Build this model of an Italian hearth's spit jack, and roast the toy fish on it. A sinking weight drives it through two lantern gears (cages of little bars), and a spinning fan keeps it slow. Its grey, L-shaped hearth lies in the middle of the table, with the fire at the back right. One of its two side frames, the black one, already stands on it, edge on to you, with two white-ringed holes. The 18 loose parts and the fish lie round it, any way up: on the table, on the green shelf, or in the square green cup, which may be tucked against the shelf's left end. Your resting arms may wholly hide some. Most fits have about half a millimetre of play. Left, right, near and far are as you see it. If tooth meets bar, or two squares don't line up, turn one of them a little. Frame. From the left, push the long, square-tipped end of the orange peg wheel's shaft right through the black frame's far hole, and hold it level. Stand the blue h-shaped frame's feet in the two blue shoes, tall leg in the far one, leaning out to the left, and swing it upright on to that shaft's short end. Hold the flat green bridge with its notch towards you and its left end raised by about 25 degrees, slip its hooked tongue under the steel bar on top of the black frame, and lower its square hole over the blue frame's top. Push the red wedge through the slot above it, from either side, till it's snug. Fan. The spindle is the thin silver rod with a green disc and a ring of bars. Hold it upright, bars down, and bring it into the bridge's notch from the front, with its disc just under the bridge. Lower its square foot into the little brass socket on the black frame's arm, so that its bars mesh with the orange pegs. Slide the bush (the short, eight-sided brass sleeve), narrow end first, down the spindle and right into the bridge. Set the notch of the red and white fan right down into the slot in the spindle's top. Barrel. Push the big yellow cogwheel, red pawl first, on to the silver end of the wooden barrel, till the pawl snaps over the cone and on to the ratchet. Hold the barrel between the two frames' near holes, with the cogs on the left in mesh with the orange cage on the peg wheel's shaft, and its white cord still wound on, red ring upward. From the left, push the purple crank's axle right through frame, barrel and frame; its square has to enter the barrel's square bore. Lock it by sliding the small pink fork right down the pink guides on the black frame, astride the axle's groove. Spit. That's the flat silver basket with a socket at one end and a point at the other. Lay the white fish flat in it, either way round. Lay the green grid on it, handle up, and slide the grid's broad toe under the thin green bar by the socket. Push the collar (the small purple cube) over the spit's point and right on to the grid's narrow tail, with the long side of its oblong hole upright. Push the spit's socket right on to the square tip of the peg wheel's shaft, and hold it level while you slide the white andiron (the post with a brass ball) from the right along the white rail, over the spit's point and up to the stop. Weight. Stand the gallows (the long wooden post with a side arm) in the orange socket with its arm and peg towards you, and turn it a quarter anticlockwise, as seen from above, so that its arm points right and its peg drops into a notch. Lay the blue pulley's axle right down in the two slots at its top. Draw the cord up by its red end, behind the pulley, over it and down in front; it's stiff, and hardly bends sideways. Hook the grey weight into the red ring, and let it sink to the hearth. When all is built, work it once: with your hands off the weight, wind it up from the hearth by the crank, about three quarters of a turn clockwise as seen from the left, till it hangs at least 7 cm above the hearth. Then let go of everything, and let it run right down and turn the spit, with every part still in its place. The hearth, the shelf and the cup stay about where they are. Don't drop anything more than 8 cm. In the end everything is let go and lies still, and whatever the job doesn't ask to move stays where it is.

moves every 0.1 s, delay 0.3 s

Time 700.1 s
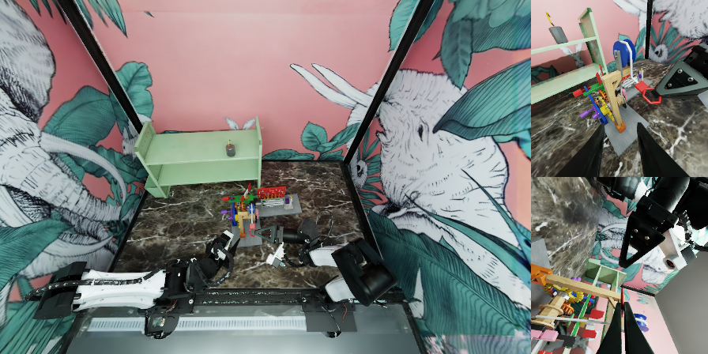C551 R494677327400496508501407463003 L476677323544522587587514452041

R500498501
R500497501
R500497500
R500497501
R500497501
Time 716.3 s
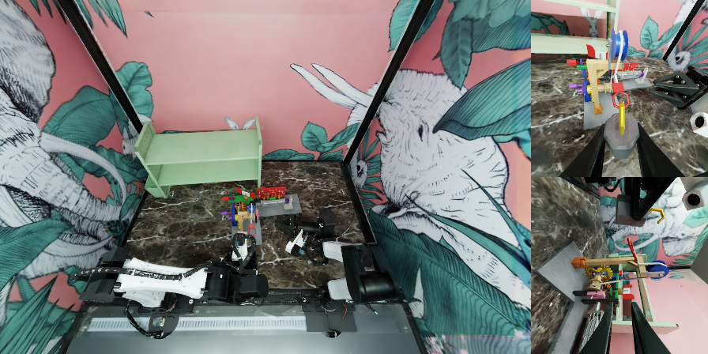C551 R514682338401505517497401510021 L491677316519540590598485486036

L481514509517496517490
L481511508516496518490
L479508507514496518490
L477509508514496519490
L476511510514496519490
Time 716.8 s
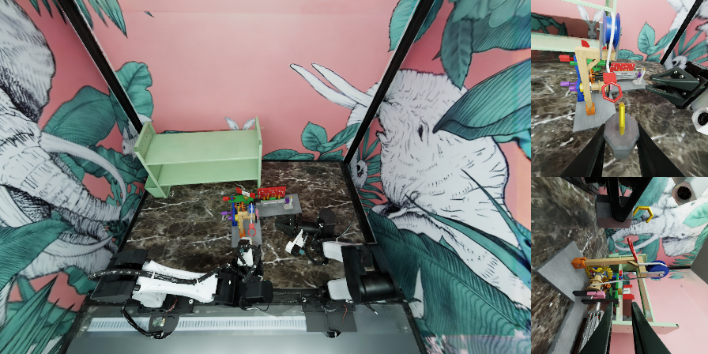C551 R514682338401505517497401510021 L495682316520533592597482486036

L476514511514495520490
L477515511513495520490
L477513509512495519490
L474511509510494519490
L473510509509494519490
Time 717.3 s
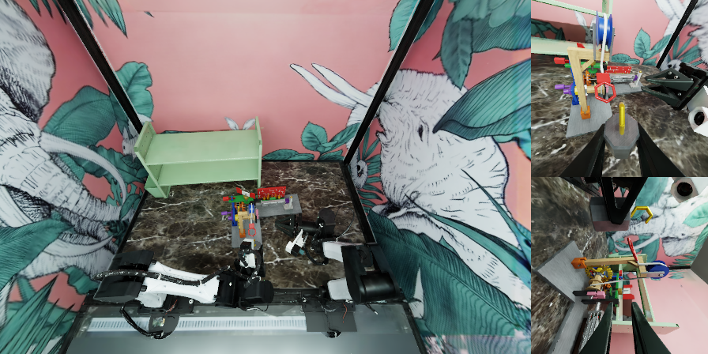C551 R514682338401505517497401510021 L497683316522527594597481482036

L472510509509493519490
L472511508509493520490
L471512507508493520490
L473512507507494519490
L478509505506496516490
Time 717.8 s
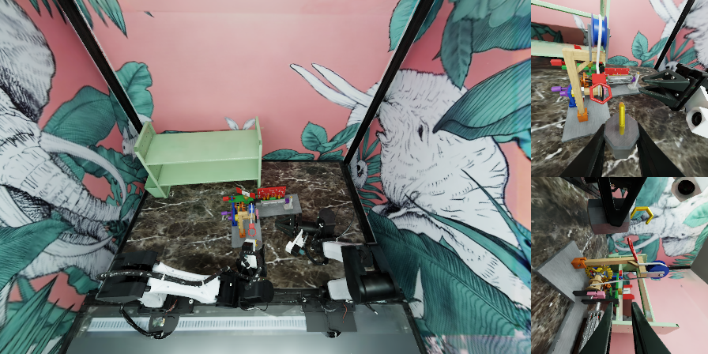C551 R514682338401505517497401510021 L498683317523525594597481482036

L484505503505497512490
L490502501503498508490
L495500500502499505490
L497501500500500504490
hold
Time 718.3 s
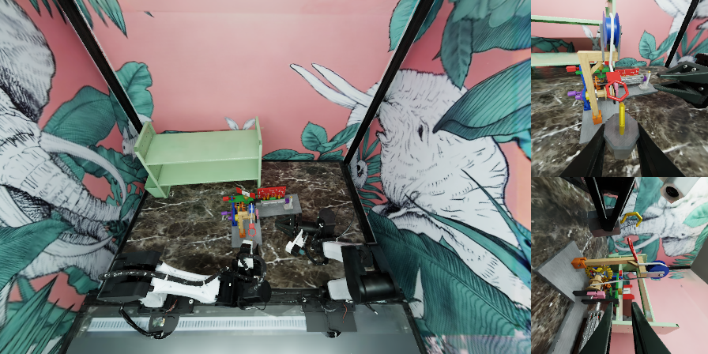C551 R514682338401505517497401510021 L492686319515521597599495486036

hold
hold
L502499499
L503499499
L503499499
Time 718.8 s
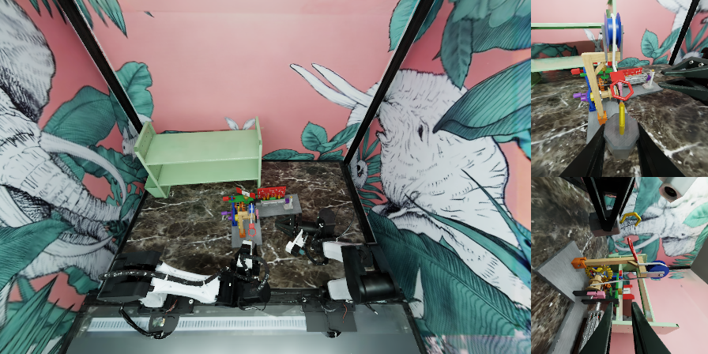C551 R514682338401505517497401510021 L490686319513521597599501487036

L503498499
L503499499
L502499499
hold
hold
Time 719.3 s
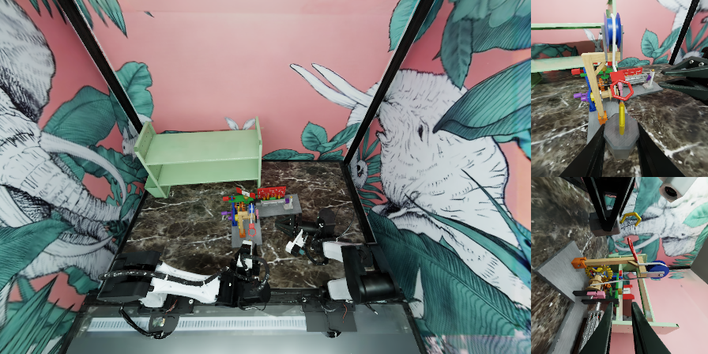C551 R514682338401505517497401510022 L490686319513521597599501487036

hold
L503501502
L504501505499501499490
L505501507
L505502509498501499490
L504503508
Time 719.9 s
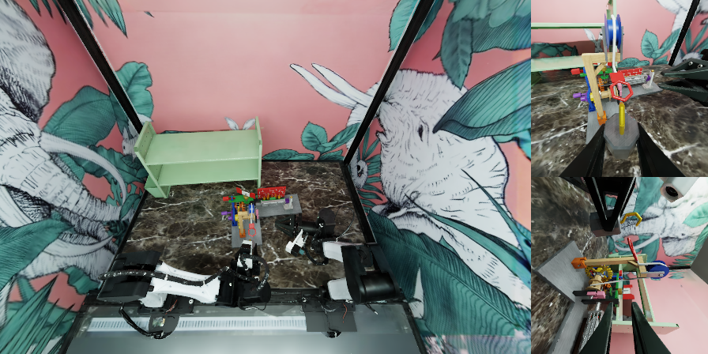C551 R514682338401505517497401510022 L491686319513521597599500487036

L503504506
L503504506
L502505506
L502505507
L501506506
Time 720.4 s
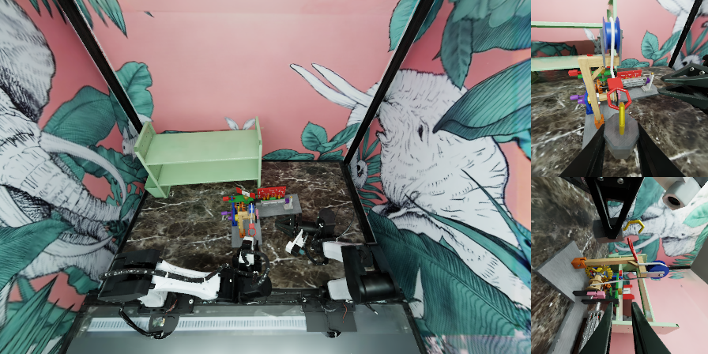C551 R514682338401505517497401510022 L492685321513521597599498487036

L501507506
L501508506499502502490
L501508507499502501490
L501508507
L501508505498502501490
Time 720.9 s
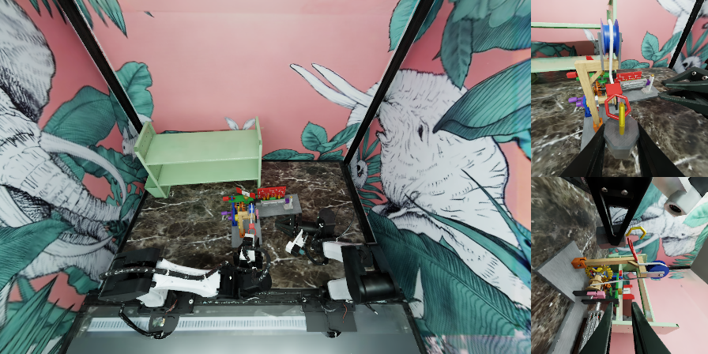C551 R514682338401505517497401510022 L493684324513521597599497488036

L502507503498503501490
L502507501498503501490
L502507501499503501490
L501507500
L501507501
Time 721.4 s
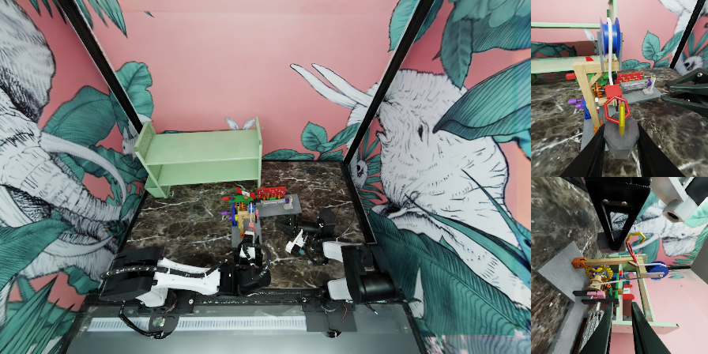C551 R514682338401505517497401510022 L493684326513521597599498488036

L501506500
L501503500
L501502500
hold
hold
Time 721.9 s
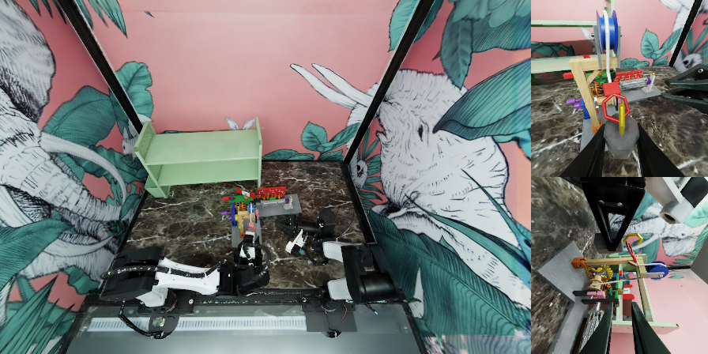C551 R514682338401505517497401510022 L493685326514522596599499486036

hold
hold
L498506502
L497512505499499500490
L498516505
